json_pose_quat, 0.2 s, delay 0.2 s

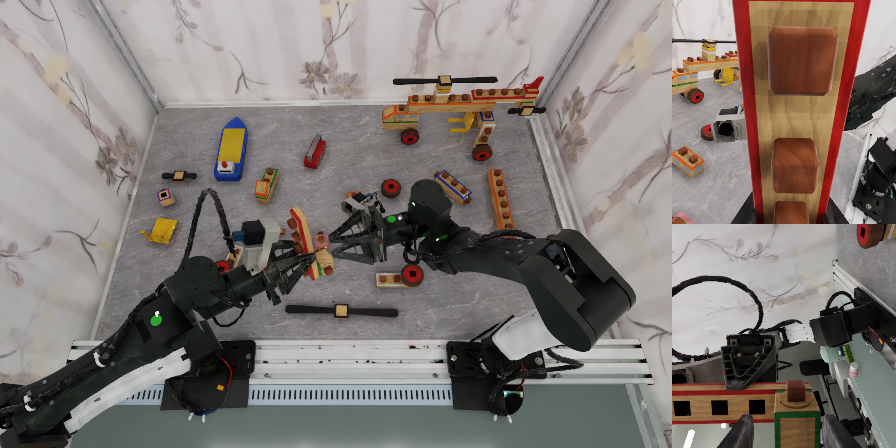R 176 26 216, -27 96 -3, -25 -10 -96, 42. L 140 80 266, 51 -86 -9, -82 -51 27, 31. Camera -127 9 879, 47 2 -88, 1 -100 -2
{"right": {"position": [0.176, 0.026, 0.216], "rotation": [0.670, -0.718, -0.001, 0.188], "gripper": 0.042}, "left": {"position": [0.140, 0.080, 0.266], "rotation": [0.410, 0.685, -0.274, 0.536], "gripper": 0.031}}

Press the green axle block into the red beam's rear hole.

{"right": {"position": [0.230, -0.003, 0.228], "rotation": [0.674, -0.718, 0.016, 0.170]}, "left": {"position": [0.149, 0.080, 0.266], "rotation": [0.341, 0.706, -0.322, 0.530], "gripper": 0.000}}
